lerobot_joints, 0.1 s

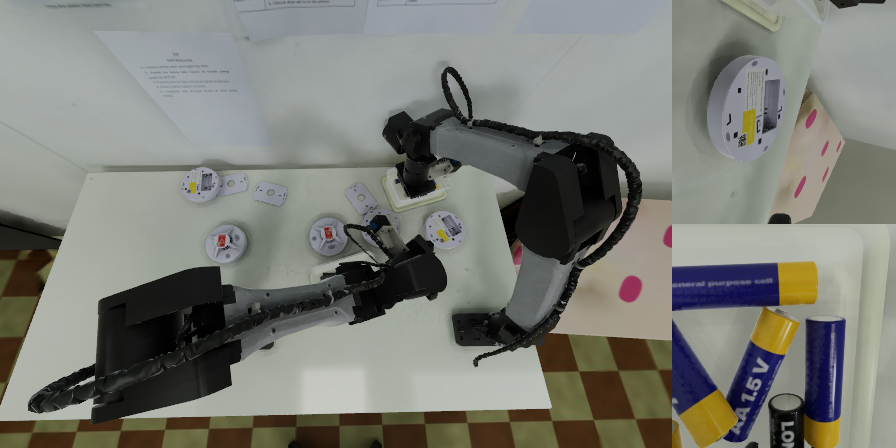R joints 29 126 93 -64 10 103, 355 -149 20, 0 -21 -98, -96 -28 6, 24. L joints -76 100 52 18 -22 -101, 175 -134 120, 55 -68 -48, 28 -39 88, 0. Camera 45 73 627, 34 -1 -94, -1 -100 1
{"right_j1.pos": 28.8, "right_j2.pos": 125.6, "right_j3.pos": 93.2, "right_j4.pos": -63.5, "right_j5.pos": 10.5, "right_j6.pos": 102.6, "right_grip.pos": 26, "left_j1.pos": -75.9, "left_j2.pos": 100.3, "left_j3.pos": 51.8, "left_j4.pos": 17.6, "left_j5.pos": -21.7, "left_j6.pos": -100.7, "left_grip.pos": 0}

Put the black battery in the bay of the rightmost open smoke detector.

{"right_j1.pos": 28.9, "right_j2.pos": 126.3, "right_j3.pos": 92.7, "right_j4.pos": -64.1, "right_j5.pos": 10.7, "right_j6.pos": 102.7, "right_grip.pos": 0, "left_j1.pos": -75.9, "left_j2.pos": 100.3, "left_j3.pos": 51.8, "left_j4.pos": 17.6, "left_j5.pos": -21.7, "left_j6.pos": -100.7, "left_grip.pos": 0}
